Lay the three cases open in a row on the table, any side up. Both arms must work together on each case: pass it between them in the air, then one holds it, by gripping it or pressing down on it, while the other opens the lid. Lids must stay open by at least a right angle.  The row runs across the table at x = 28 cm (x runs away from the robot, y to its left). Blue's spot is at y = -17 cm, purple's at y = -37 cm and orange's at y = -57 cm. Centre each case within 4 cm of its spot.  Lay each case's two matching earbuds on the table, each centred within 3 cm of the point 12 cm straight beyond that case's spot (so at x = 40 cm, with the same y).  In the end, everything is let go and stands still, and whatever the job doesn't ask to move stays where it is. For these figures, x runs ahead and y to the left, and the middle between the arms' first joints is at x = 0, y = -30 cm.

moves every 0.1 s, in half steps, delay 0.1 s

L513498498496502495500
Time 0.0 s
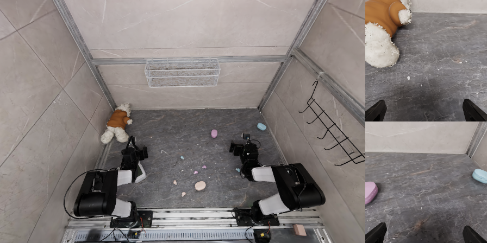C551 R587698369511536593599496490094 L426704363485548586599504515093

L525496497492502493500
L577484494474508477500
L622466495459510466500
L661458494444506460460
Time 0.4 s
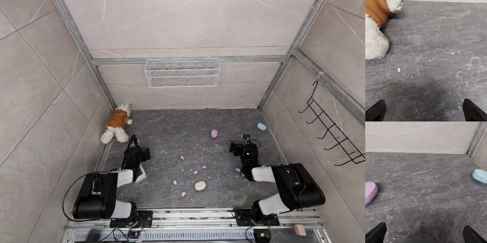C551 R587698369511536593599496490094 L441701364498559581600495507084

L673482473424500461460
L673524449405490472464
L663552433394484486484
L655564426395478503491
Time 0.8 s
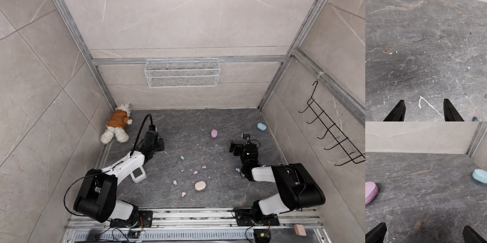C551 R587698369511536593599496490094 L471697366512580559598481505039

L648558425402474513500
L613548431419474521500
L580540435434474525500
L523526440453478522500
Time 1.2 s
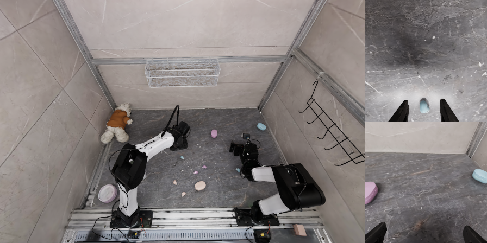C551 R587698369511536593599496490094 L500705361505597523598491517038

L492512451469484519500
L472502460480488514500
L476498474485492511500
L483496484490494507500
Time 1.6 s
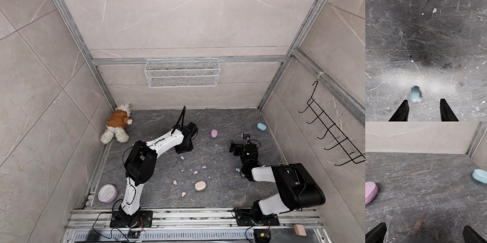C551 R587698369511536593599496490094 L499706357500599515597497522038

L488496488492496506500
L489500490494498505500
L491502491495498504500
L495504494
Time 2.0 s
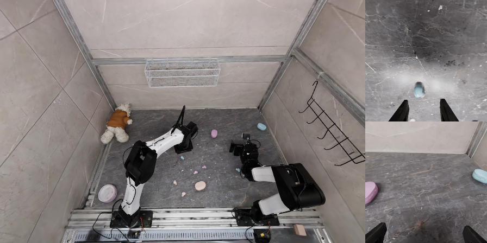C551 R587698369511536593599496490094 L498705356497599513597500524038

hold
hold
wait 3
L500500500500490500500
L499500498500478500500
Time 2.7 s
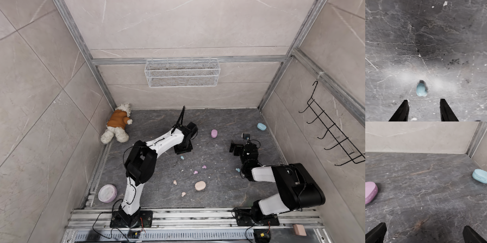C551 R587698369511536593599496490094 L498705355497599512596500526038

L496504491500446500500
L494506483500416500500
L490532485501418502500
L493556486502430504500
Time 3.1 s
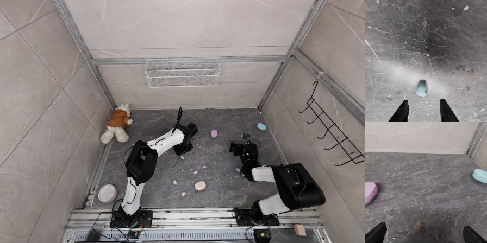C551 R587698369511536593599496490094 L497707354494599510585500553038

L495568489502456504500
L495572489502474504500
L497546495503486501500
L502522499504494500500
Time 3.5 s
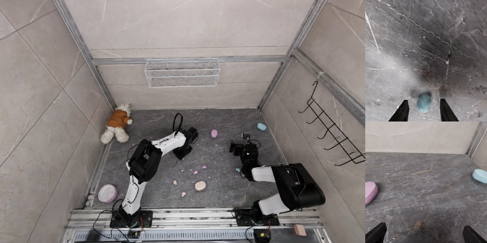C551 R587698369511536593599496490094 L496716353491599508573502568038

L503508501
L501506497
L497506495
L497506493
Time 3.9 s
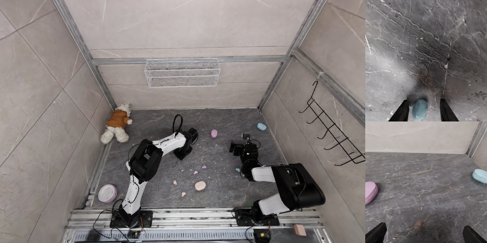C551 R587698369511536593599496490094 L497717354492599510572499569038

L497506493499502503471
L497504495499500503471
L496500497499500503485
L497500499500500500494
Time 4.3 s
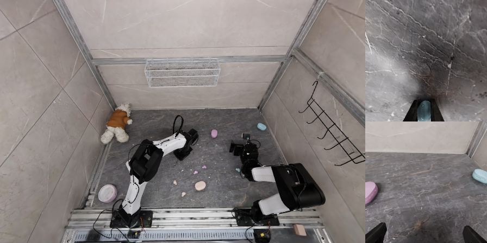C551 R587698369511536593599496490094 L497717353491599509573500569015

L499500498498500501494
L499500498498500501494
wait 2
R488500494498496501500 L499478498
R480498490494494501500 L499458498
R435498467479480503500 L500416500
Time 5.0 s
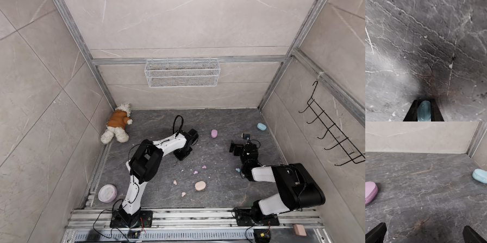C551 R587698369511537592599495490094 L496717353490599508573502569015

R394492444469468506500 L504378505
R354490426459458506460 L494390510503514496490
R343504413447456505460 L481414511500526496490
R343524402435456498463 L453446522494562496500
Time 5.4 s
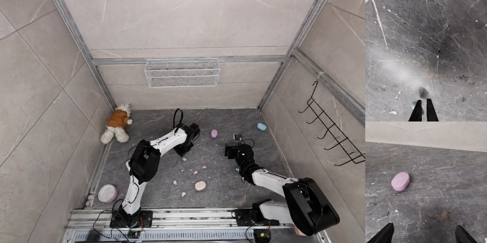C551 R561693359486550585598499517051 L496705354490599508578503563000

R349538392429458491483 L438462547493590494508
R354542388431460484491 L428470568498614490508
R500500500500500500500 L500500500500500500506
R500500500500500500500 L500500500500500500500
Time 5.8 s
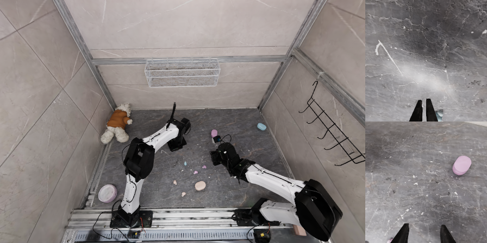C551 R538694349470567568592502539039 L484705361491599505592506539005

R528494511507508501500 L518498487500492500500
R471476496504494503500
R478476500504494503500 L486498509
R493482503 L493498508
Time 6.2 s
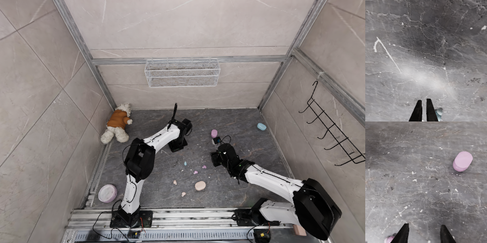C551 R543696350473566570594501535039 L488705358490599505590507542006

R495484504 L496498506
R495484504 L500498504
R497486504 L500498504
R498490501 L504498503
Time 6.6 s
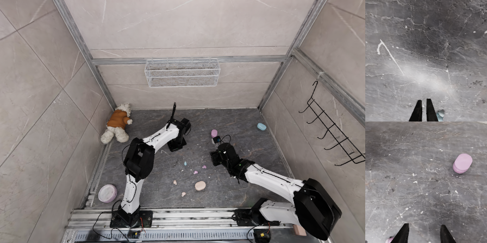C551 R543694351473565571594501535039 L487705359490599505590507542006

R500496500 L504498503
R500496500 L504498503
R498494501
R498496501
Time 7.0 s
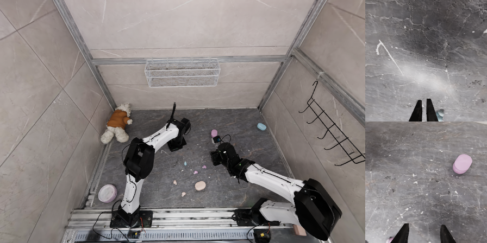C551 R543694350473566570594501535039 L488704359491599505591506542006

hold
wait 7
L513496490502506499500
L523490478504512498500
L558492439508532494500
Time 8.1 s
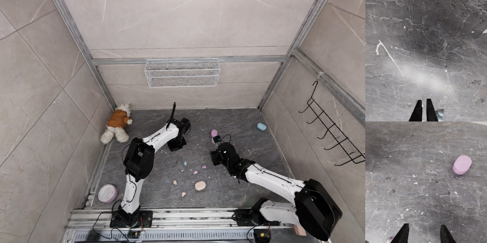C551 R543694350473565571594501535039 L488704359491599505591506541006

L589494402512552492500
L591494399514554491532
L582488430516546488532
L545486474516524488516
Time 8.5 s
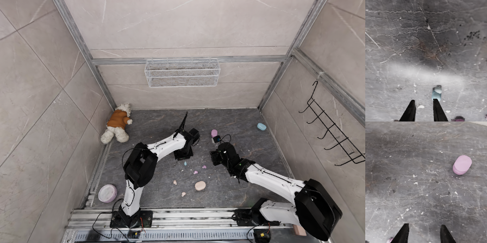C551 R542694351473565571594501535039 L501707342495599509599504515037

L516488497511510490500
L504484505508504494500
L504480503508502494500
L502480499506502495500
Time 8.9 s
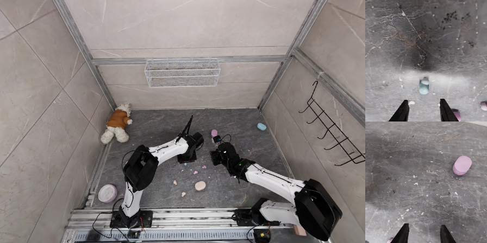C551 R542693351473565571594501535039 L503708342496599510599502513037

L500480500506502495500
L500482500505502497500
L499488498
hold
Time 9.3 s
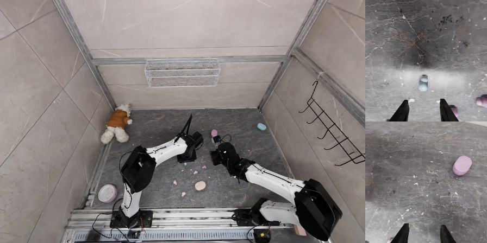C551 R542693351473565571594501535039 L503705342499599513599500512037

hold
hold
hold
hold
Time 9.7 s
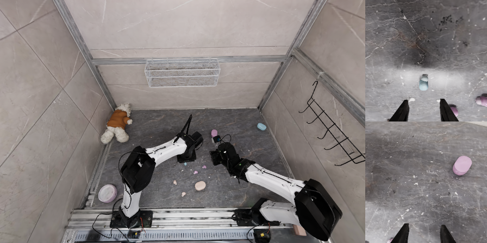C551 R542693351473565571594501535039 L502705342498599513599500512037

hold
L500510500
L500520500
L497548499
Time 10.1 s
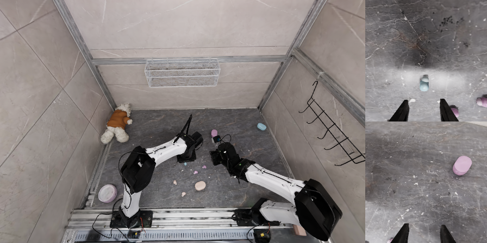C551 R542693351473565571594501535039 L502707342498599513599501512037

L497572499
L500570500
L507558506
L511540508
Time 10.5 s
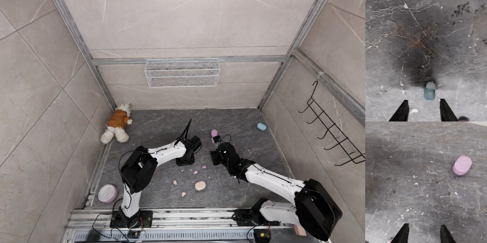C551 R542693351473565571594501535039 L501713341498599513599500512037

L507534506
L501530502
L497528499
L496528497495500504500
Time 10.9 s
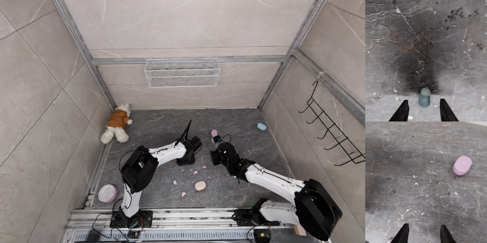C551 R542693351473565571594501535039 L502714342500599515599498512037

L498528496495500504500
L498524496495500504471
L498516496496500502471
L499506498498500501485
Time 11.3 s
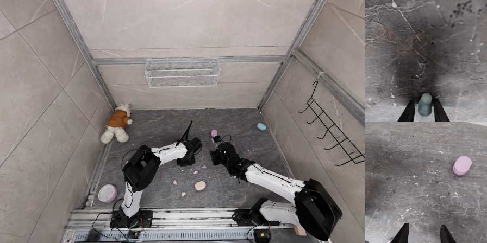C551 R542693351473565571594501535039 L502717341498599513599500512012

L500502500
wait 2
L502480499500500500505
L502460499
L500416500
L502374504
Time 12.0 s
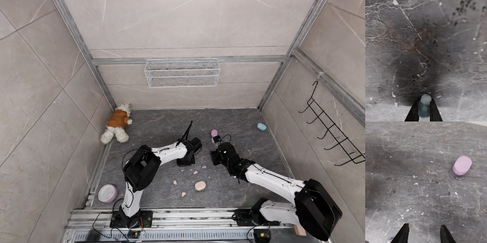C551 R542693351473565571594501535039 L501716341497599512599502512012

R499500498 L488378521501508497500
R499500498 L468398531500516496500
R471506481489492496500 L421434566497538499500
R443510463480486494500 L389458602495556498500
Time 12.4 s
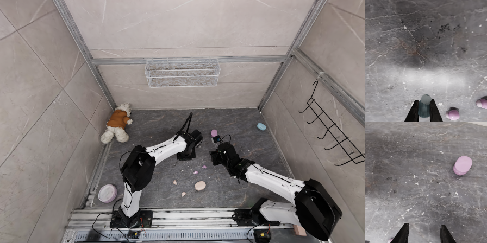C551 R542694350472565570593501536039 L498704347497599512600502506012

R394518435462474485500 L380478626500572496500
R366520420451468481500 L387500634504582494500
R352528404445466473500 L428520596502576495500
R359540390439468465500 L466522567502564495500
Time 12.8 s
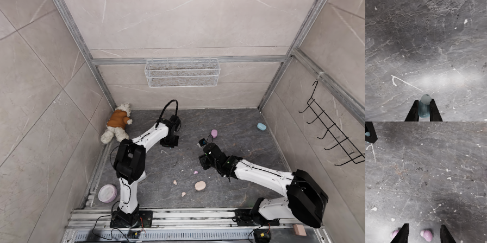C551 R518695340465579551584503554039 L474705367499600510598503480012

R367550384439470456500 L504500536506546493500
R373552383440472449500 L520480524509528491500
R404546395449476449500 L518474520509516491500
R431542407457482452500 L518474518509508491500
